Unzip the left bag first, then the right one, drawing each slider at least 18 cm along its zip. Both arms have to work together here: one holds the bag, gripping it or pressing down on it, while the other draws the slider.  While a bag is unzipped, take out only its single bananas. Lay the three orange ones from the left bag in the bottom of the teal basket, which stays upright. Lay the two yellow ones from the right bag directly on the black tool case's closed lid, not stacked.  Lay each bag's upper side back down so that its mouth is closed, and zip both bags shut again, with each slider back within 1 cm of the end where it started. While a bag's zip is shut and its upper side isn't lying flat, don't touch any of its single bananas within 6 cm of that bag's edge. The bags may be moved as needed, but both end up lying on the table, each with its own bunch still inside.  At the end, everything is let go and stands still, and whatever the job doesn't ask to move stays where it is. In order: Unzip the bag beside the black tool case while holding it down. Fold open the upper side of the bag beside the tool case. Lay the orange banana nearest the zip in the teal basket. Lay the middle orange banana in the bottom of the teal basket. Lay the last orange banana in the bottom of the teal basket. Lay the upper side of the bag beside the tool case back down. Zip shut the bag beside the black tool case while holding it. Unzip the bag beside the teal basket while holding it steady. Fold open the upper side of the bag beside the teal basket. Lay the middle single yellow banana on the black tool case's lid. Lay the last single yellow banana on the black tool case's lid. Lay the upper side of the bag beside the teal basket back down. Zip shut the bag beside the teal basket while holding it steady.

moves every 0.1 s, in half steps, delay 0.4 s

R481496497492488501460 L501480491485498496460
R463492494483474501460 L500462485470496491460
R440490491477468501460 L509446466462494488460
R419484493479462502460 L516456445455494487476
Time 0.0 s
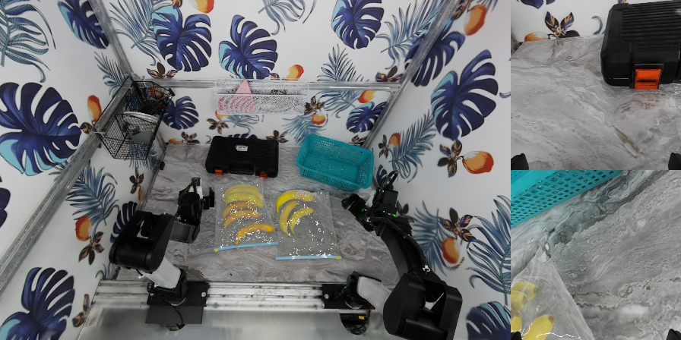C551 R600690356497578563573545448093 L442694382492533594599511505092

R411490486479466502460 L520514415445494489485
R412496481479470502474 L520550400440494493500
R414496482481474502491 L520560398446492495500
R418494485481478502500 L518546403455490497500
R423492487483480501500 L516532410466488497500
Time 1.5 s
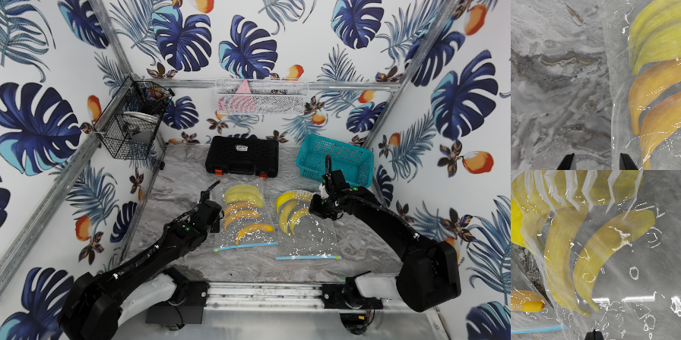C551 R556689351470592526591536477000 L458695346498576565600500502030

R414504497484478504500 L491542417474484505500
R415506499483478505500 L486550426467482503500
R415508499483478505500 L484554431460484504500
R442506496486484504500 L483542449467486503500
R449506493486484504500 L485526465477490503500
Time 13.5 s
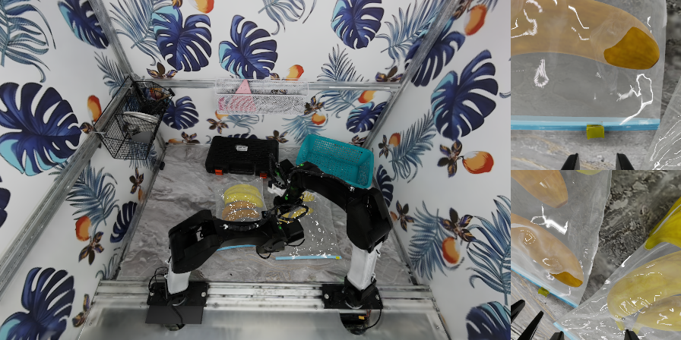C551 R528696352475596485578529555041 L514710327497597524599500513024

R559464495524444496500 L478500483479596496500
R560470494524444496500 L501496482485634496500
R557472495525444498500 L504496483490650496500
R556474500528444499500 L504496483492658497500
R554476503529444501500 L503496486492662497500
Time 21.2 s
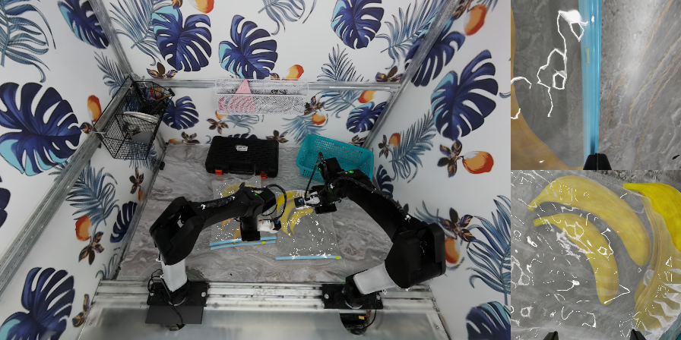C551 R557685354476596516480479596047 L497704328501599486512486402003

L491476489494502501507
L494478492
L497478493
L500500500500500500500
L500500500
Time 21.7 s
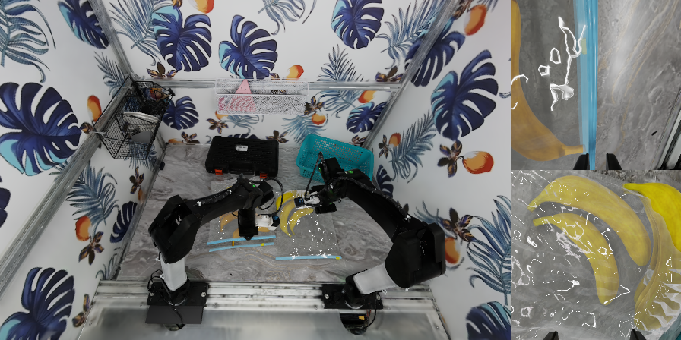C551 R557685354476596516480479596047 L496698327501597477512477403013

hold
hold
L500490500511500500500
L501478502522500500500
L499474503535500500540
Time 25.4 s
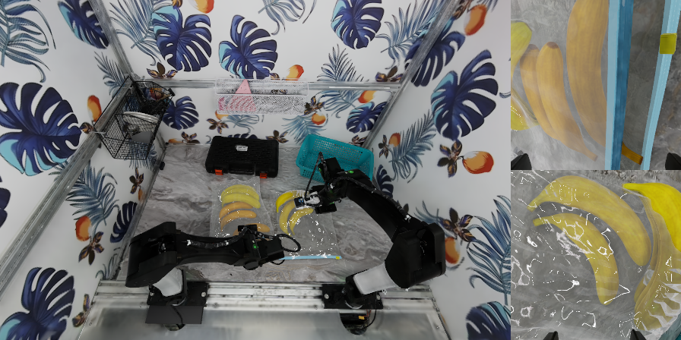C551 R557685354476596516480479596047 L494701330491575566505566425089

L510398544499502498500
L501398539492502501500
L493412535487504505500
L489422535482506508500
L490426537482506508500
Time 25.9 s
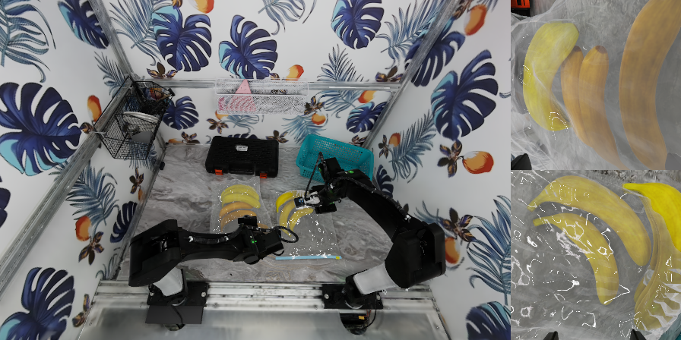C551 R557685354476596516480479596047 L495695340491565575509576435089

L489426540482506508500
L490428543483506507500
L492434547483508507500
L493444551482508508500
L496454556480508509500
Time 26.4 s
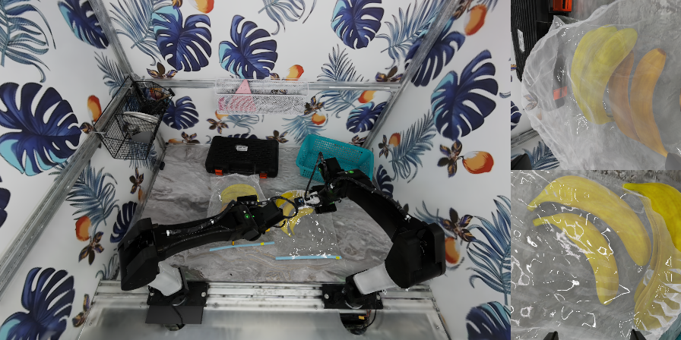C551 R557685354476596516480479596047 L495676349491569572511573432089

L497460560480508509500
L498462562482510508500
L498466562481510506500
L499470564481510506500
L500480556483510505500
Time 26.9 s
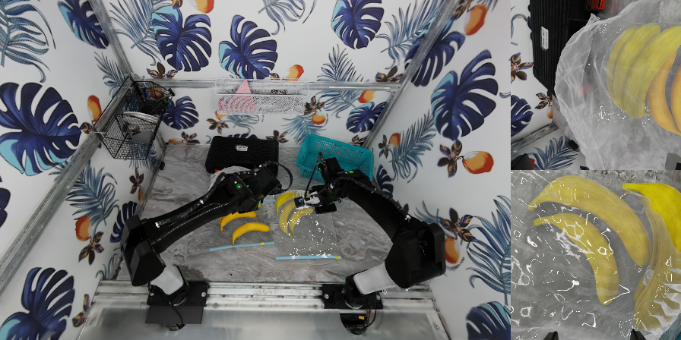C551 R557685354476596516480479596047 L493659361491572569513569429089

L502490545485510506500
L503500532485510506500
L505504522487508505500
L504506520490506502500
L503508518490506502500
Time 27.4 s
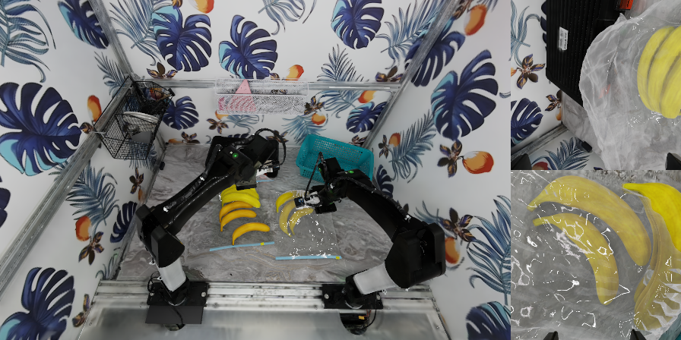C551 R557685354476596516480479596047 L491649375491575565512566426089

L504508520492506501500
L506506524494504501500
L506506524494504501500
L506506524494504501500
L507508521494504501500
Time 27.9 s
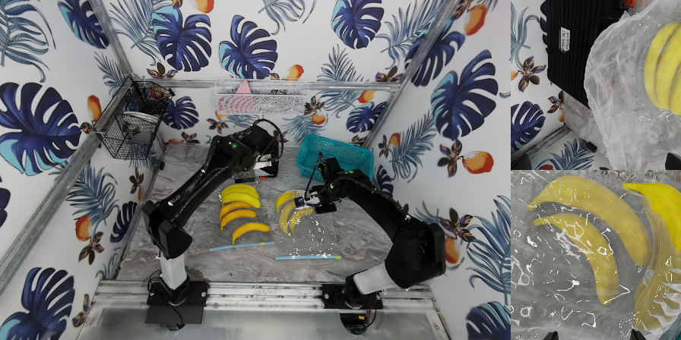C551 R557685354476596516480479596047 L490647379491577563510563423089

L508510514494504501500
L508512509494504501500
L508514508493504499500
L508514508493504499500
L508514508494504501500
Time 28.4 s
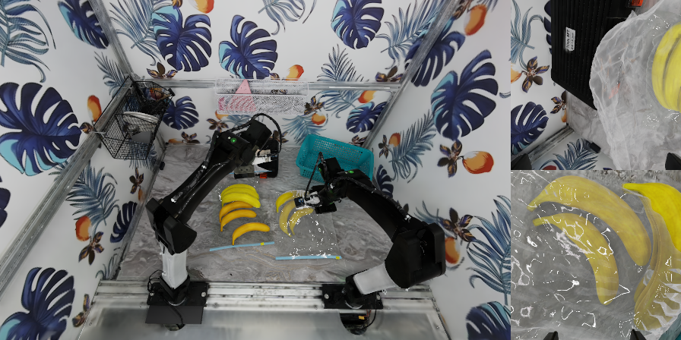C551 R557685354476596516480479596047 L490646382491577563509563423089

L508512508
L506508504
hold
hold
hold
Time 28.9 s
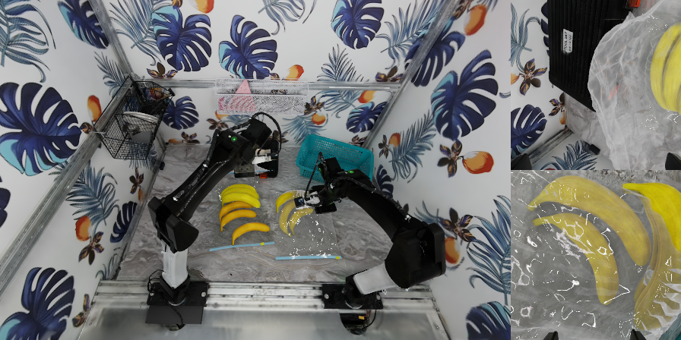C551 R557685354476596516480479596047 L490647383492579561509562422089

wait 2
R474506496 L500484480509498501500
R449512491 L502470460518498501500
R429518487 L504456442525498502500
R424526485 L506434432532498499500
R427536488495508498500 L486432452532482484500
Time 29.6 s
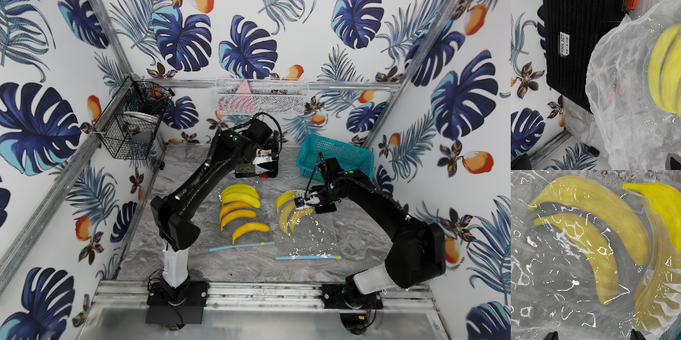C551 R557685354476596516480479596047 L491648383492580560507561421089

R429542487494510496500 L461450469525468472500
R429544487494510496500 L437474479517456464500
R429540487497510497500 L424488480513452460500
R430538489497510499500 L416492477512452458460
R428536489497510499500 L415492473513452455460
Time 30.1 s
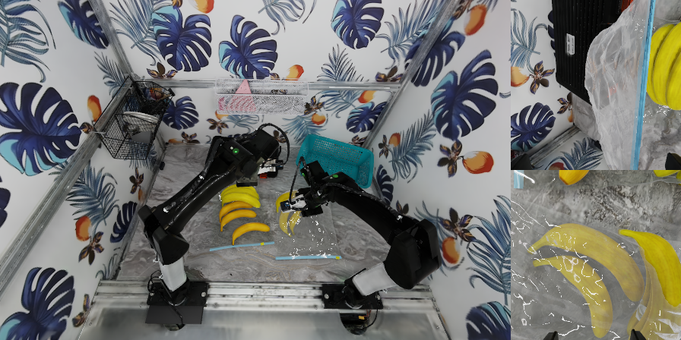C551 R543686352475595516476477594047 L493642372492574567506567426089

R426534490500508500500 L417492474515454452460
R423532492500508500500 L422496475512456451460
R421532492502508499500 L424500476512458451460
R421532494502508499500 L427502477510458452478
R423534494503508501500 L429504476510460452500
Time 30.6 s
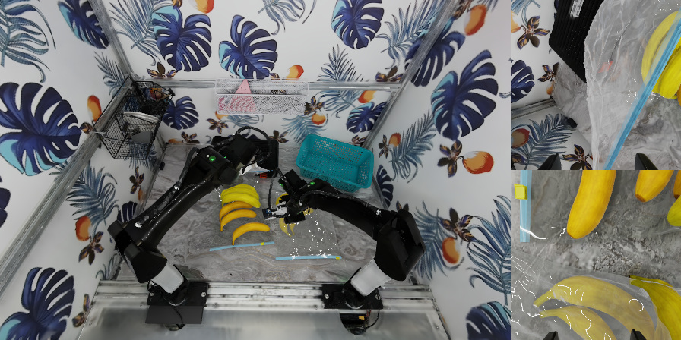C551 R528693347477596514476480595047 L476643367488573567538566435046

R425536493501508502500 L429504476510460452500
R427542496501508502500 L429508476508460453500
R428550498501508502500 L431508475508462453500
R451540501502508499500 L433510476508462453500
R476526504502506499500 L435512475507464456500
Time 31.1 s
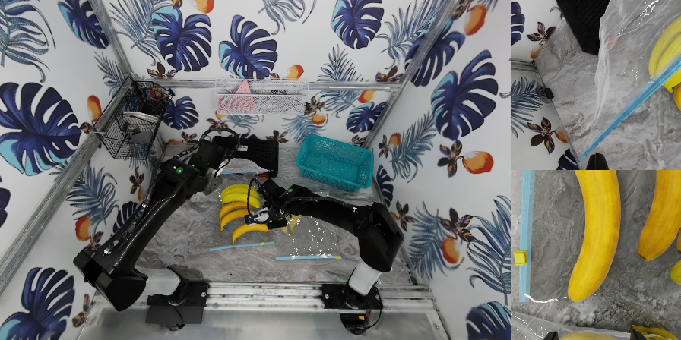C551 R513698344477596515476480595047 L458644362487574566569555453000

R490512507503506501500 L440512476507466456500
R494506507 L445512478507470460500
R495508504 L465510484507478466500
R497508503 L476508489507484471500
R499508503 L482506493508486473500
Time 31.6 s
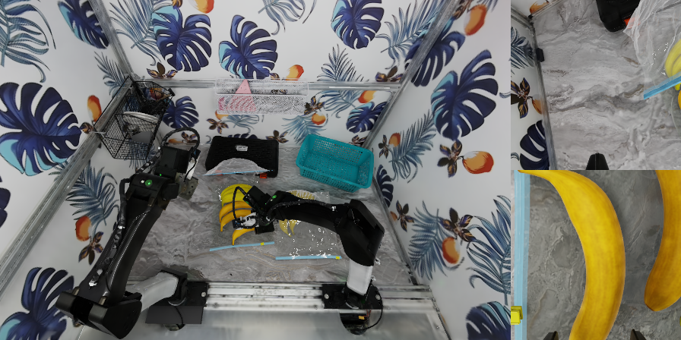C551 R503704343477596515478480595047 L440646356487576564591535477000

R500508500 L480506493507484475500
R500510500 L484504494507488480500
R501508497 L492502497508492483500
R501506497 L494504496506490484500
L495504498506488482500
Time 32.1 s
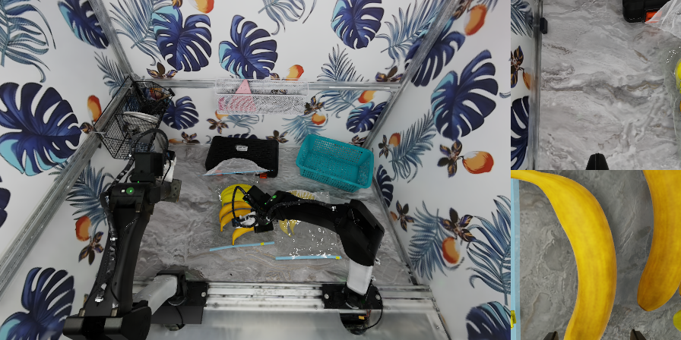C551 R503704344476596517480478595047 L430648352488578562598518495000

L492502497506486482500
L490504496505484481500
L492504497506484482500
L498504496505490487500
L504504498503496492500
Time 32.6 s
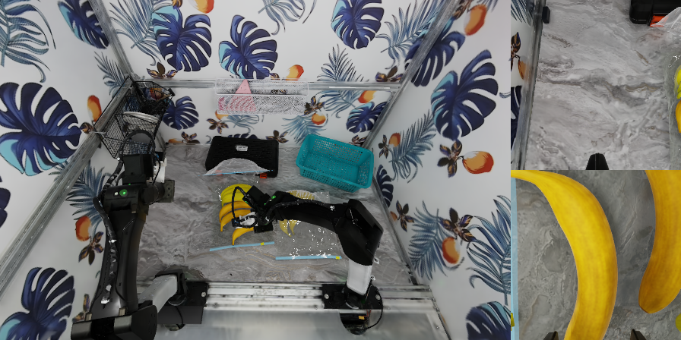C551 R503705344477596517480478596047 L426649351491578562600509504000

L506504498504498494500
L504502498
L504502498
L504502498
hold
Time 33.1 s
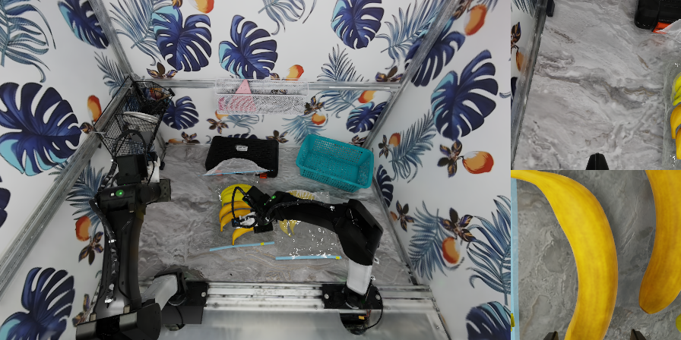C551 R503705344476596517480478596047 L424649351492578562599502511000

hold
L502496504
L500498504
hold
hold
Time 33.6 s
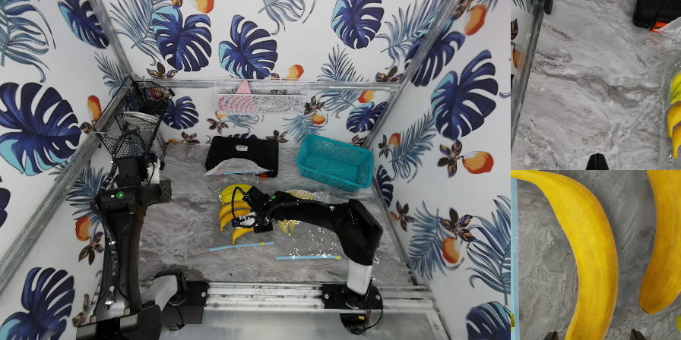C551 R503705344477596517480478596047 L425650350493578562599500512000

hold
hold
hold
R494518507500506500500
R490534513499512498500
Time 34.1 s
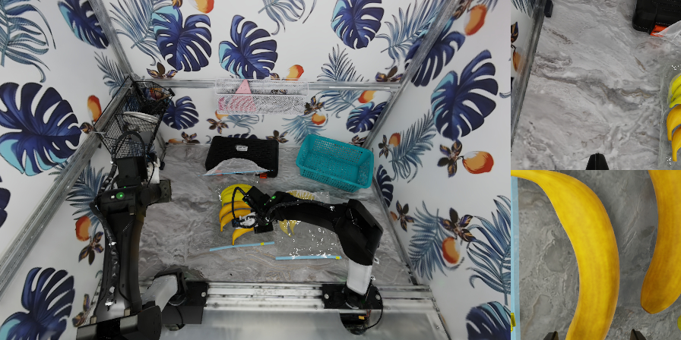C551 R503705344477596517480478596047 L425650351493577563599500512000

R487544516499516498500
R487544516500512500500
R487530516503508503500
R487520514504506505500
R490518513503504503500
R491520510
R493518509
R495518509
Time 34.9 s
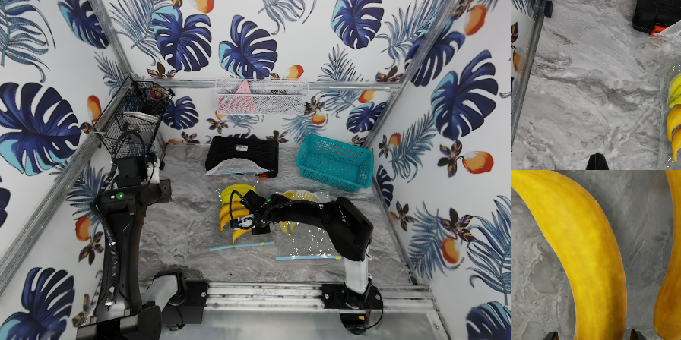C551 R501713345479596517484480597047 L425650351493577563599500512000

R495518509
R496514506
R498510505
R500506504500504500495
R500504504500504500495
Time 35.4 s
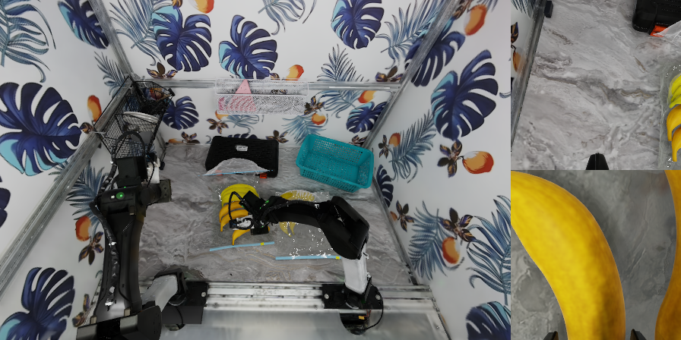C551 R500716346478596517485479597047 L425650351493577563599500512000

R500506504
R500504504
R500502504
R500502504
R500502504500500500483
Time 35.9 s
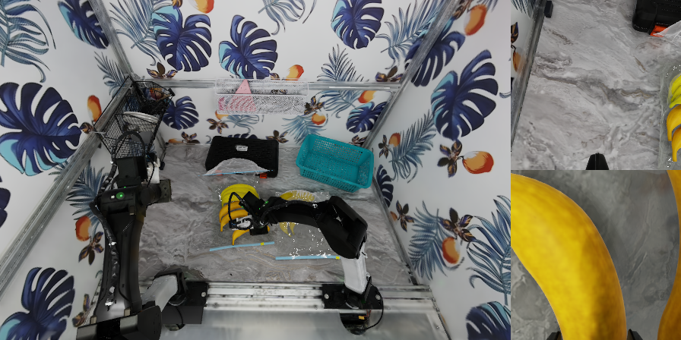C551 R500717347478596518486479597043 L425650351493577563599500512000

R500502504500500500483
R500500504500500500490
R499498503500500500494
R499498503500500500494
R498498501500500500494
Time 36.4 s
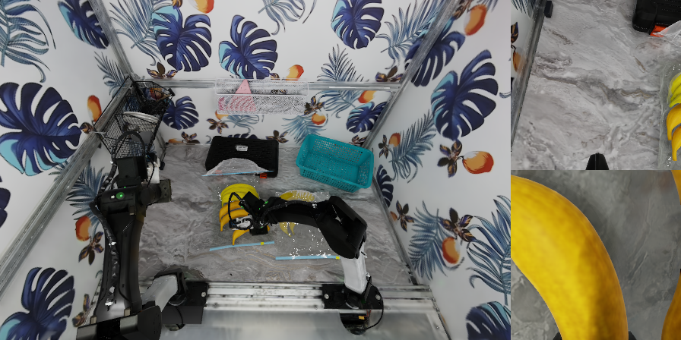C551 R500717347478596518486479597034 L425650351493577563599500512000

R498498501500500500504
hold
hold
hold
hold
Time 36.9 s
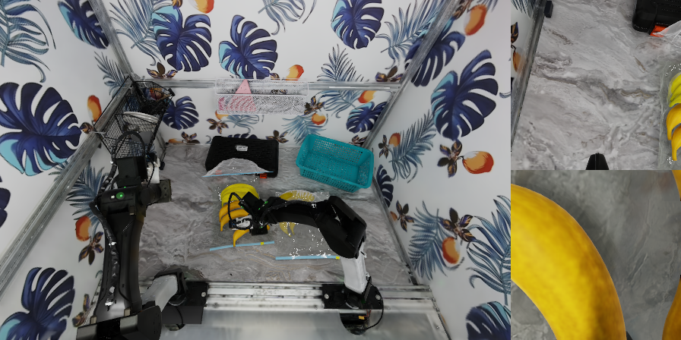C551 R499717347478596517486479597031 L425650351493577563599500512000

R503474492
R504452483
R507432482507514501500
R507412482517530504500
R518394490523538508500
R532392499523544508500
R557404511518544506500
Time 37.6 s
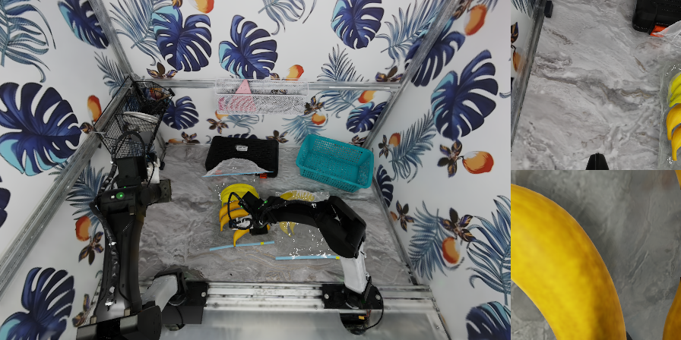C551 R500717346480596517487480597031 L425650351493577563599500512000

R574418514514542503500
R582430515512538502500
R588434519510534502500
R593438525510530502500
R592442526508528503500
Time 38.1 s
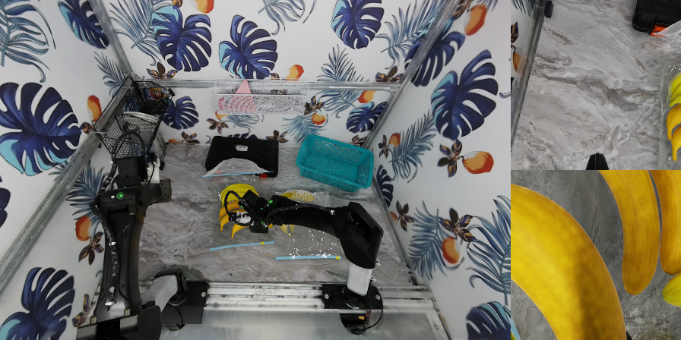C551 R503701346482593532507469595031 L425650351493577563599500512000

R592446526508524503500
R589450525507522501500
R591454524507520501500
R589456525505518502500
R589460525505514502500
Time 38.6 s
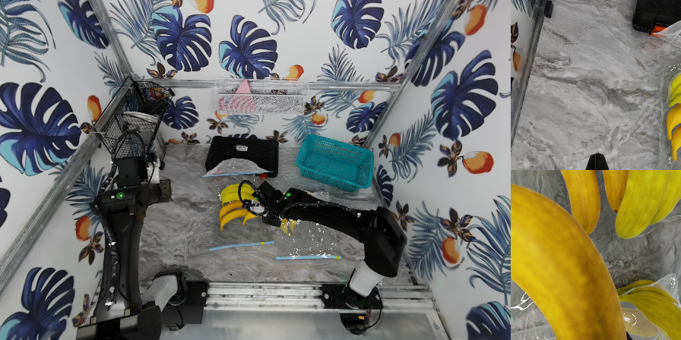C551 R517690351488591540525464590031 L425650351493577563599500512000

R587462526505512502500
R584466523504510500500
R581468522503508501500
R577470524503506503500
R576470526503506503500
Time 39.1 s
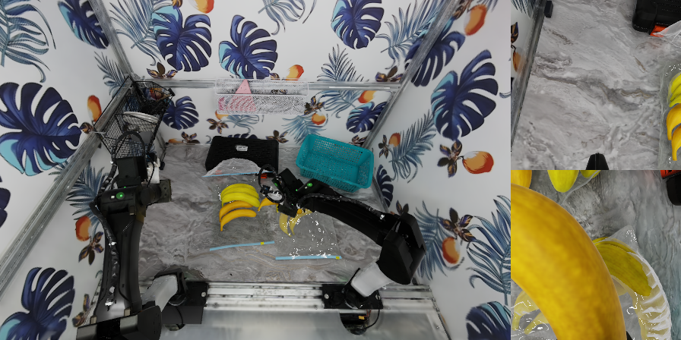C551 R533683359493589544540462583031 L425650351493577563599500512000

R575468527504506505500
R571468528504504505500
R569464534505504507500
R566460537508504508500
R563460541509504507500
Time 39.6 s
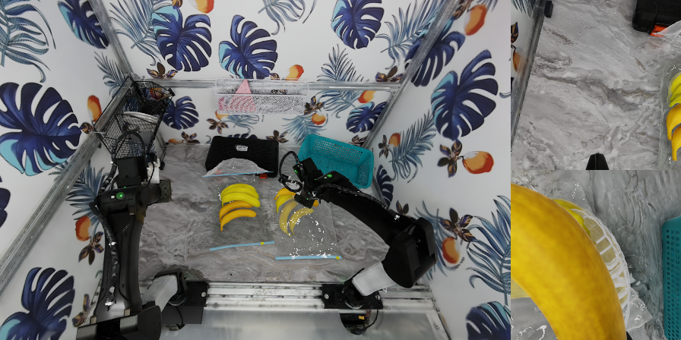C551 R550680366500589545548460578031 L425650351493577563599500512000

R563468541507504506500
R560476544504502505500
R562482548504502505500
R562488548504502505500
R560488548504504505500
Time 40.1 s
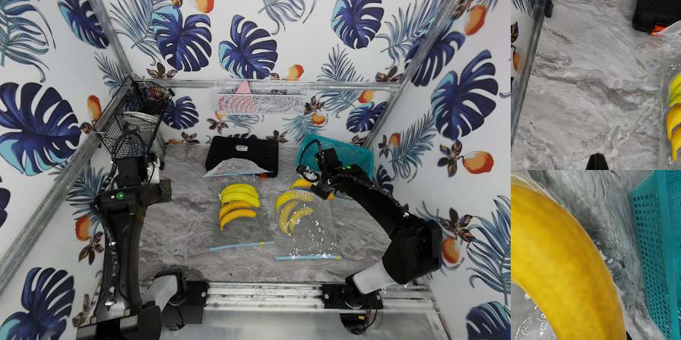C551 R567677374503589546556460573031 L425650351493577563599500512000

R559486551506504504500
R557486556506504504500
R558490556506504504500
R559492557506504504500
R557494556506504504500
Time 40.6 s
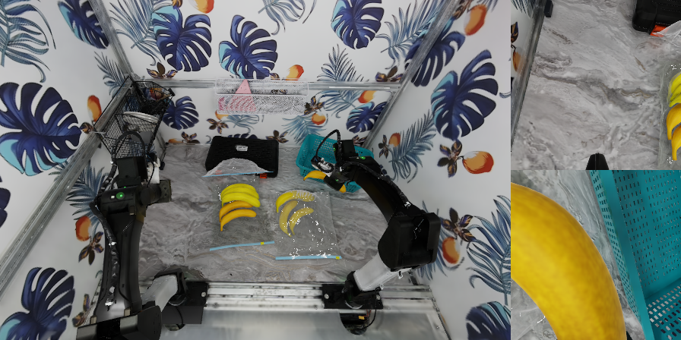C551 R582677383506589545562461568031 L425650351493577563599500512000

R557496558506504504500
R556500559506506504500
R556502559505506502500
R553508558505508502500
R551510559503508503500
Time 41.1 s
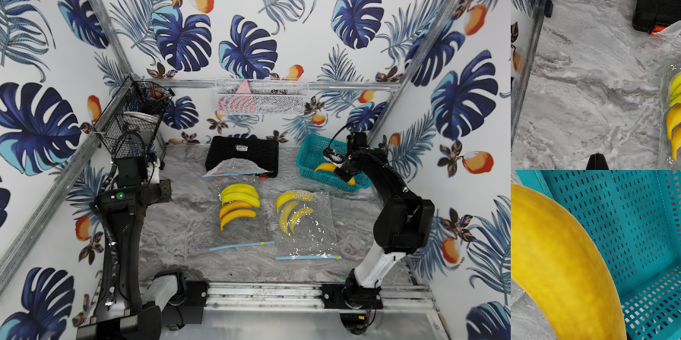C551 R595678394510589544568462563031 L425650351493577563599500512000

R551516559503508503500
R551520559503510501500
R549526553501510502500
R546530552501512502500
R545538550501516502500
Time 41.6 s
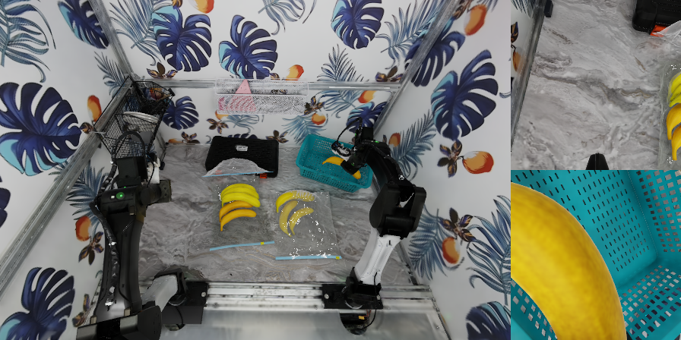C551 R608683406513589543573462557031 L425650351493577563599500512000

R544542547500518500500
R538550543500518500500
R536554539497520499500
R531560532497520499500
R530564529499522498500
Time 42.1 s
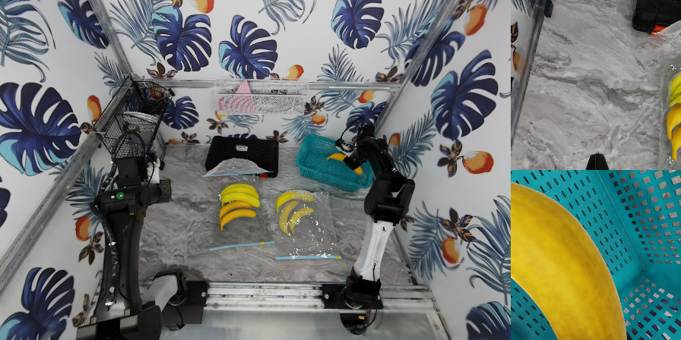C551 R617692418516590542577463552031 L425650351493577563599500512000

R524570516499522498500
R519570514501522497500
R515544515505516496500
R510526513507510497500
R507508510507506497500
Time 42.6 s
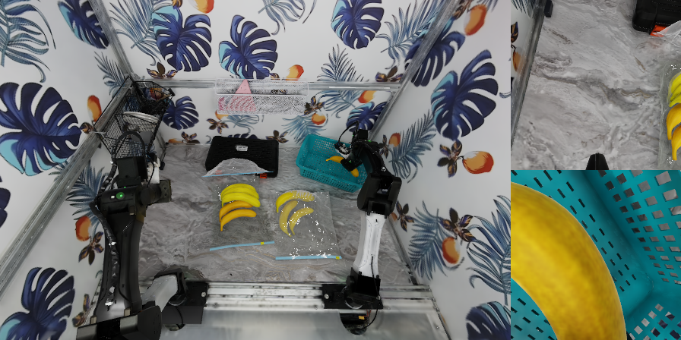C551 R622707425520591536582464545031 L425650351493577563599500512000

R504502509506504499500
R502504504
R501504502
R499504503
R501504502
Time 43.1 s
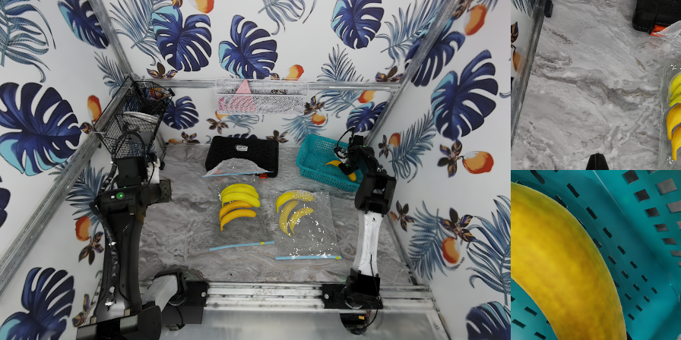C551 R624716426524591534584463539031 L425650351493577563599500512000

R501504502502500499516
R501504502502500499516
R498506501500500500511
R493510494
R493510494
R493510494
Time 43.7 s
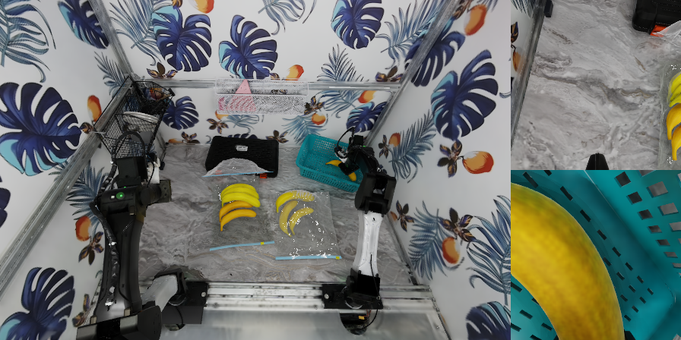C551 R625715427525590535584461538040 L425650351493577563599500512000

R487494490497500503505
R481476486497500503505
R480436484499500503511
R478400483501498502509
R477352488510498498505
R486354502516498497500
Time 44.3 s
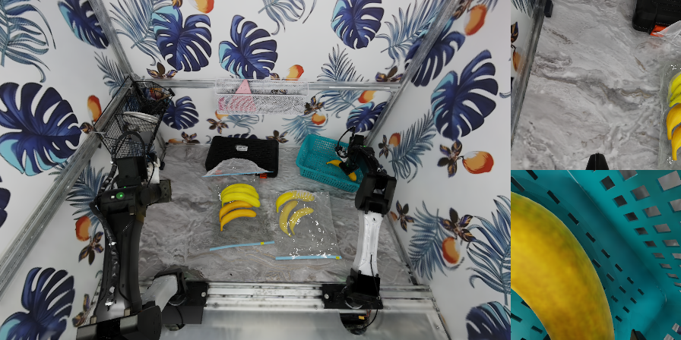C551 R625715427526589536584460537048 L425650351493577563599500512000

R492314512530498494500
R498342516528498495500
R498378512524500494500
R498412512517500495500
R499432509514500496500
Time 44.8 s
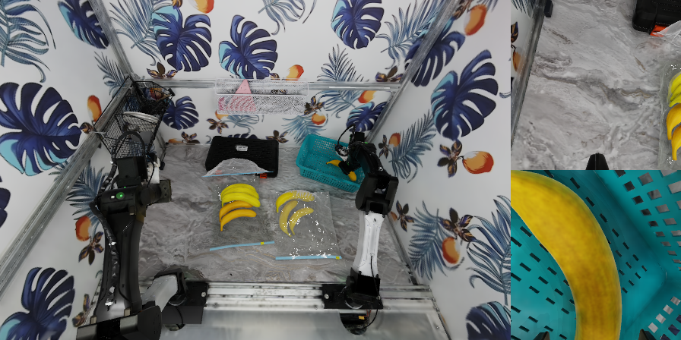C551 R623707423525591533585463538058 L425650351493577563599500512000

R499436509512500497500
R498436510514498496500
R498440512514498496500
R499452507511498495500
R501470506507500497500
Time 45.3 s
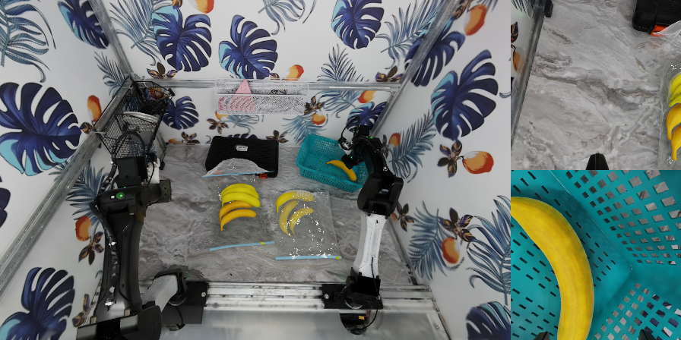C551 R623698424526589538584460536058 L425650350493577563599500512000

R501488506
R501500506
R502506504
R501508502
R503510501
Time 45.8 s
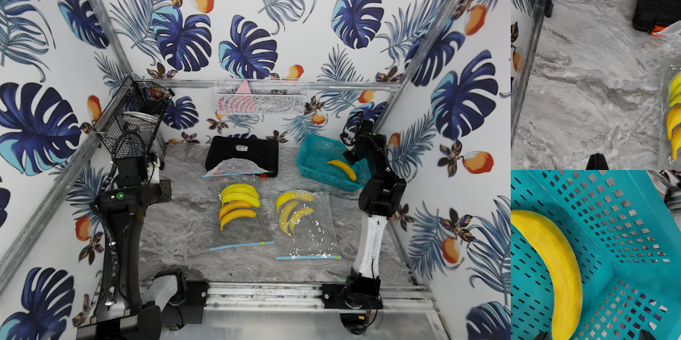C551 R622689425526587543584458534058 L425650350493577563599500512000

R503510501
R503510501
R503508501
R503508501
R502510499
R502510499
R502510499
R501512497
R499510498
R499510498
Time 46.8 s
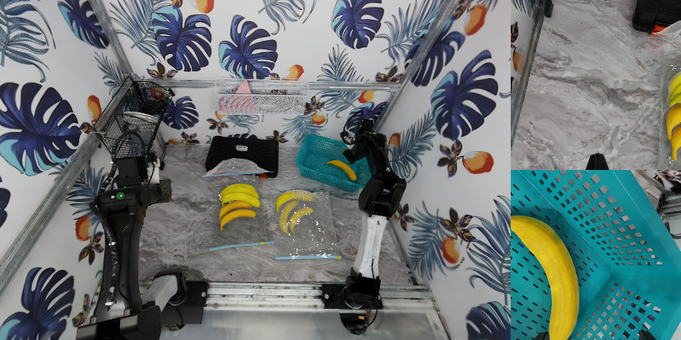C551 R622688426527586544584457534058 L425650350493577563599500512000

R499510498
R499508498
R499506498
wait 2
R493478490498484501500
R485454480498468501500
R472434464498458501500
R458412448501454502500
R452394438504456500500
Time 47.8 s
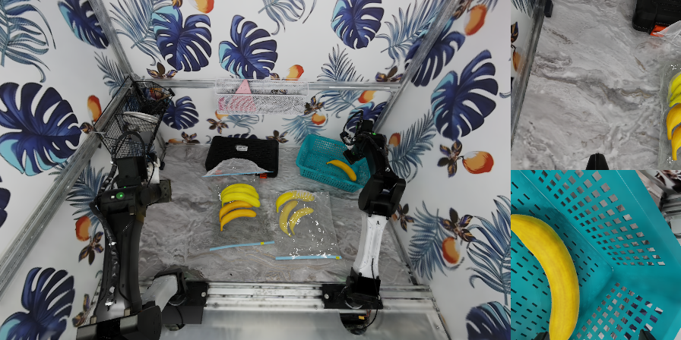C551 R622689426527586543584457534058 L425650350493577563599500512000

R447388438507458501500
R440404436507462501490
R438424435503464503490
R428440433502466504493
R422442435503466503500
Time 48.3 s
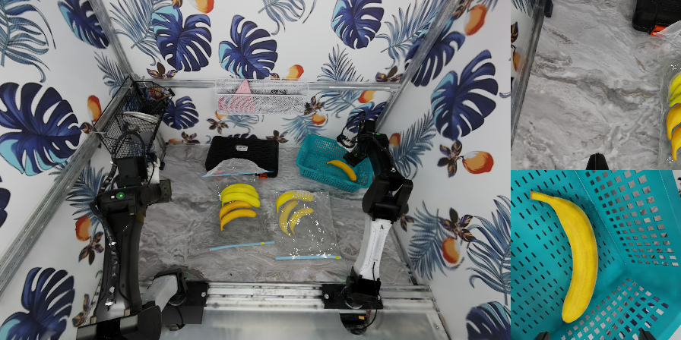C551 R617684419518588544574459553058 L425650350493577563599500512000

R421444432503468503500
R422444433505470502500
R422448435506472504500
R422454435504472505500
R421460436503474503500
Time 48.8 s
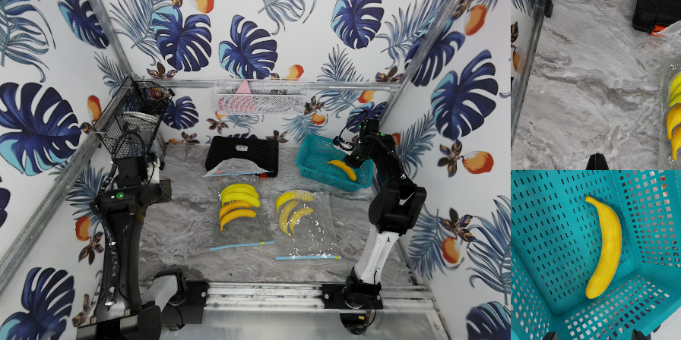C551 R606675407510588546563459566048 L425650350493577563599500512000

R421464436503474503500
R418470435503476503500
R420472434503478503500
R421474438503478503500
R422478440503480503500
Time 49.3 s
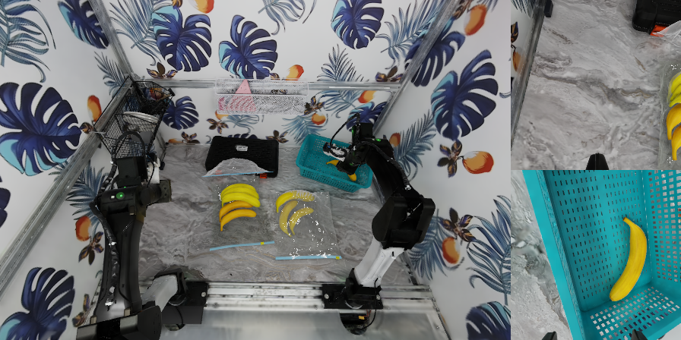C551 R592670396503589546551459575048 L425650350493577563599500512000

R426482443503480503500
R427486442503482501500
R429486446503486501500
R428488448503488503500
R429492450503488503500
